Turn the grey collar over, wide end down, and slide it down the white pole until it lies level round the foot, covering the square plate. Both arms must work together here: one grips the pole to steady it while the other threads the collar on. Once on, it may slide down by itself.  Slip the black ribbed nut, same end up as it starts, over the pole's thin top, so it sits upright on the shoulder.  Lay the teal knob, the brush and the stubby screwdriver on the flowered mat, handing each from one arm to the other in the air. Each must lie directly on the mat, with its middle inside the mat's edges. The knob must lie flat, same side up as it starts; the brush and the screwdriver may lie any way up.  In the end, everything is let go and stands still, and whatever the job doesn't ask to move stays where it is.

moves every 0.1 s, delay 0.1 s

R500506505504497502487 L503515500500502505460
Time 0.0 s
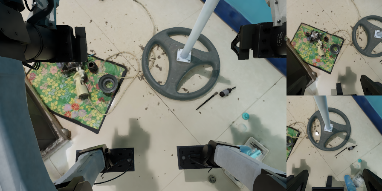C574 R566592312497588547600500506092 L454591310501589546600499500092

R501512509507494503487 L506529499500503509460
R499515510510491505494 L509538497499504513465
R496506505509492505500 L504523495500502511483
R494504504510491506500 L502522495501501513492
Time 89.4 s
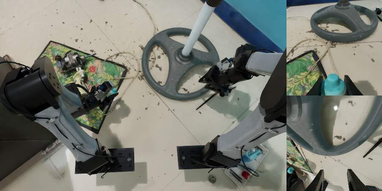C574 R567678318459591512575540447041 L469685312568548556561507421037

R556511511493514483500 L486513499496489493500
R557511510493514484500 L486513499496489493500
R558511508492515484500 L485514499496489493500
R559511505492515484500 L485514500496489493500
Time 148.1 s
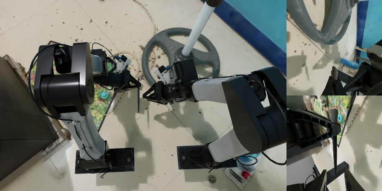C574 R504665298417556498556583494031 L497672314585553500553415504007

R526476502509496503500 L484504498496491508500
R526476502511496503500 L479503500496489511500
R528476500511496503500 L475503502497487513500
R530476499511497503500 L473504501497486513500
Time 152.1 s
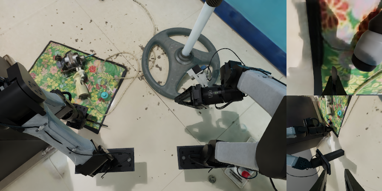C574 R530648290415553500553585502031 L430709283508600501530497595007

L485501499498500505500
L484499500499500506500
L484499501499500506500
L484499500498499506500
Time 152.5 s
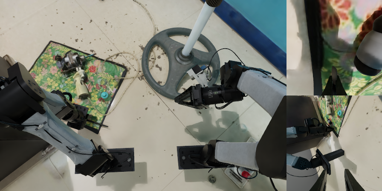C574 R530648290415553500553585502031 L430709282508600500531497595007

L484499500498499506500
L484499501499499506500
L484499501499499506500
L484499500498499506500
L484499500498499506500
L484499500499499506500
L485499500499499506500
L485499500498499505500
L486499499498499505500
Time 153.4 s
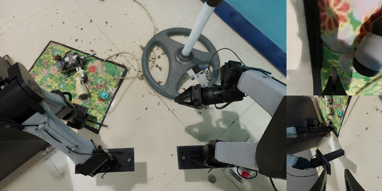C574 R530648290415553500553585502031 L430709283508600501531497595007

L486499499498499505500
L487500498498499505500
L487500498498499505500
L487500498498499505500
L487499498498499505500
L487499498498499505500
L487499498498499505500
L487499498498499505500
L487499498498499505500
L487499498498499505500
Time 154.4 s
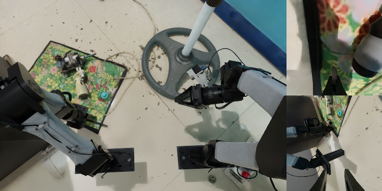C574 R530648290415553500553585502031 L429709283507600500531497595007

L490499499499500504500
L494500500
L497500501
L498500502
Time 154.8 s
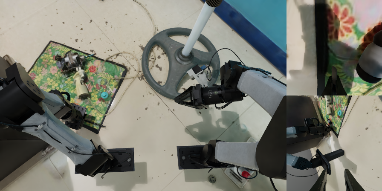C574 R530648290415553500553585502031 L427709282503600499530500595007

L499500502
L499500502
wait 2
L500500501500500500518
L500499501500500500518
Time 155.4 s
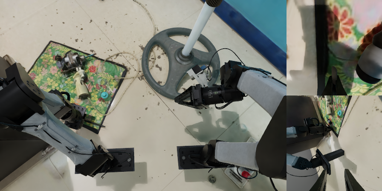C574 R530648290415553500553585502031 L426709282503600499530500595012

L500497501500500500511
L500494501
L500485501
L499476502
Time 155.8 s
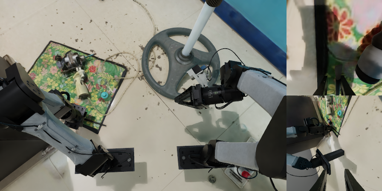C574 R530648290415553500553585502031 L427709282503600498530501595023

L496464505
L496456505503500502500
L498453503
L499452503
